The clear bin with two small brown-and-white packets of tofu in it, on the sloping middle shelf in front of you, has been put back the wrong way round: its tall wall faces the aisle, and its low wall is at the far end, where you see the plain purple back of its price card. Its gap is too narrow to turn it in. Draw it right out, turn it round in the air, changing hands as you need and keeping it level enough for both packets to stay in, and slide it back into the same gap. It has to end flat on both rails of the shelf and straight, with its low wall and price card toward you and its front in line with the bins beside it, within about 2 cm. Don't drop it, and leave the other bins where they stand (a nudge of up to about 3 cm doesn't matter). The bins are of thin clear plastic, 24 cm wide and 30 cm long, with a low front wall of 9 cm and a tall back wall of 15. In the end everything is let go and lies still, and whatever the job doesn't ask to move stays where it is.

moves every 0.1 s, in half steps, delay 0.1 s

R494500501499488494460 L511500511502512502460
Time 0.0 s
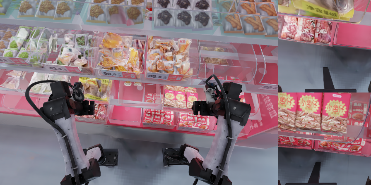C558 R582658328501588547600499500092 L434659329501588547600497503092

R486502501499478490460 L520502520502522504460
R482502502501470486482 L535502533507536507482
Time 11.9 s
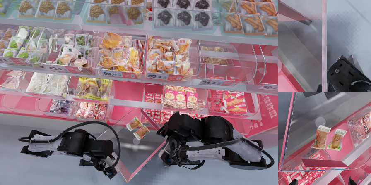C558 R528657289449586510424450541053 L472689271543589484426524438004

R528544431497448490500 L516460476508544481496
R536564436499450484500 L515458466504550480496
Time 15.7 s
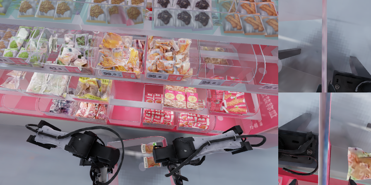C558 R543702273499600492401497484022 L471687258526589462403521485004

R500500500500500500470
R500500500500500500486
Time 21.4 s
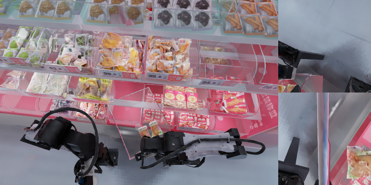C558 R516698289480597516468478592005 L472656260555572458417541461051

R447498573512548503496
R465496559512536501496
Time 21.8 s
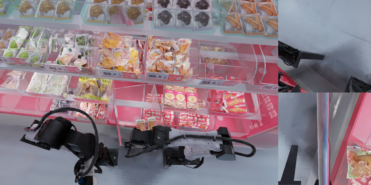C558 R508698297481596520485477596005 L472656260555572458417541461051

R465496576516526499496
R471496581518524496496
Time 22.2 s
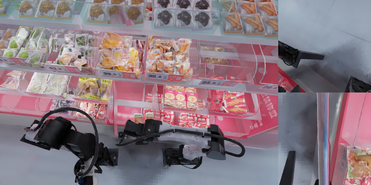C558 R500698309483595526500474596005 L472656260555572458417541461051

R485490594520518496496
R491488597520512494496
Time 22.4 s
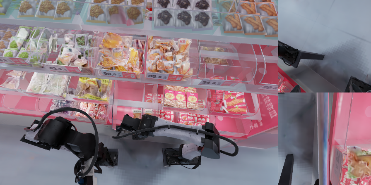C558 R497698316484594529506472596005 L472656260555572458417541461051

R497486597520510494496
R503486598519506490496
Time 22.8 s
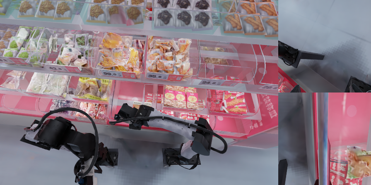C558 R496698329486593533512469594005 L472656260555572458417541461051

R515482595513496489496
R514484585511494489496
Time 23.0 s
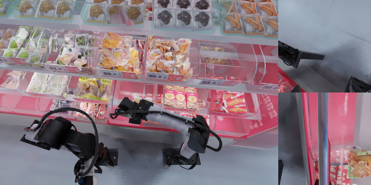C558 R496697337488593535514467593005 L472656260555572458417541461051

R515484569509492491496
R513490553503492492496
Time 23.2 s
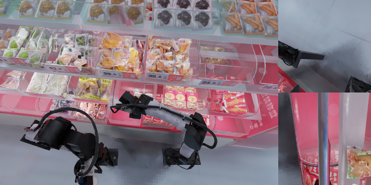C558 R497697345490593536513466593005 L472656260555572458417541461051

R510492541499492494496
R507494531497492494496
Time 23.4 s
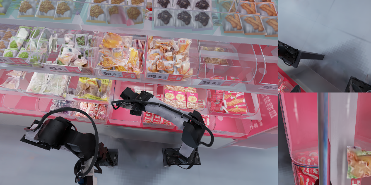C558 R497697348490593536513466593005 L472656260555572458417541461051

R508496523496492496496
R505496516498492496496
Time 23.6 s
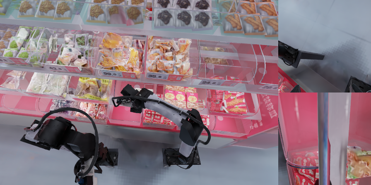C558 R498697350491594534512467594005 L472656260555572458417541461051

R503498510498492498496
R503500506498494498496
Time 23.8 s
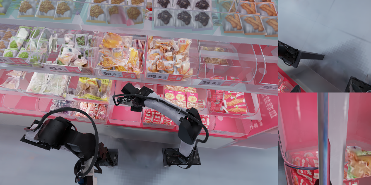C558 R498698352491594532511469594005 L472656260555572458417541461051

R502504504
R502504504
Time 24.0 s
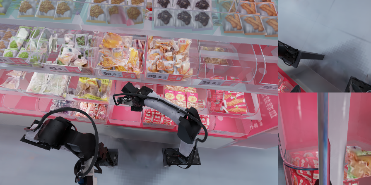C558 R499699352491595531510470595005 L472656260555572458417541461051

hold
hold
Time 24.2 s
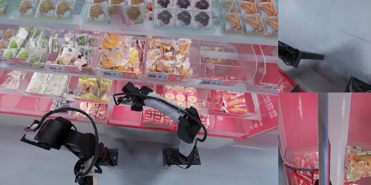C558 R498699352490594531511470595005 L472656260555572458417541461051

hold
hold
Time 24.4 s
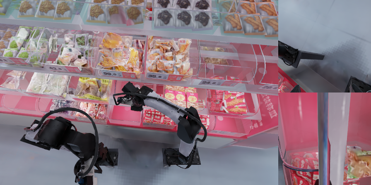C558 R498699352490594531510470595005 L472656260555572458417541461051

hold
R504502498
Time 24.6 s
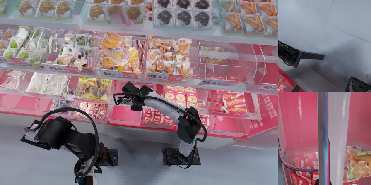C558 R498699353490594532509469595005 L472656260555572458417541461051

R504502498
R506502497
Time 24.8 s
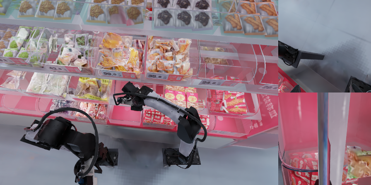C558 R498699353490594532509469595005 L472656260555572458417541461051

R506502495
R506502495
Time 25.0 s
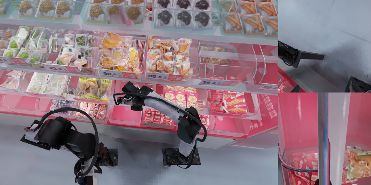C558 R498699353490594532508469595005 L472656260555572458417541461051

R506502497
R506502497
R506502497
R506502497
R502498498500500500540
R500496498500500500540
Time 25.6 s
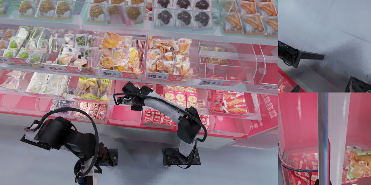C558 R499696355491592538510463592031 L472656260555572458417541461051

R496482480494498501532
R484480461486496501509
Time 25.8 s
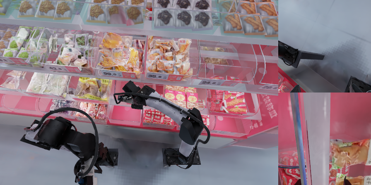C558 R500693356492590542510459590048 L472656260555572458417541461051

R476458442486494501500
R467436431492494505500
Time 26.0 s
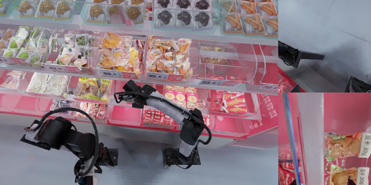C558 R502689355495590544509457590051 L472656260555572458417541461051

R475436408499502506500
R494448396505510506500
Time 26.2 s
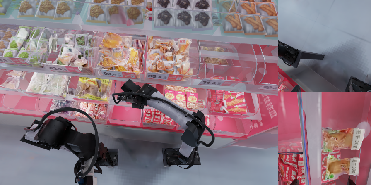C558 R501680351494587549509452587051 L472656260555572458417541461051

R521476400502520504500
R540502414498526502500
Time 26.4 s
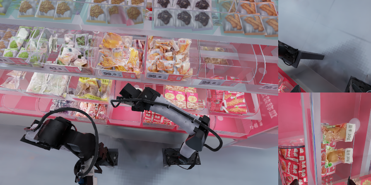C558 R502672344493582556512445582051 L472656260555572458417541461051

R549530425492528497500
R554546433489528493500
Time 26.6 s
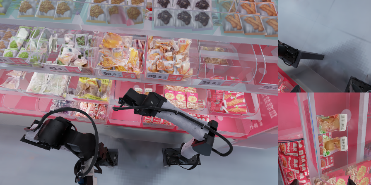C558 R508668340497579561519441578051 L472656260555572458417541461051

R556550438487528493500
R555548445487528495500
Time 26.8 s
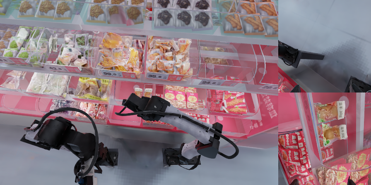C558 R515668336504577564525437574051 L472656260555572458417541461051

R536546452484522498500
R528548457482518496500
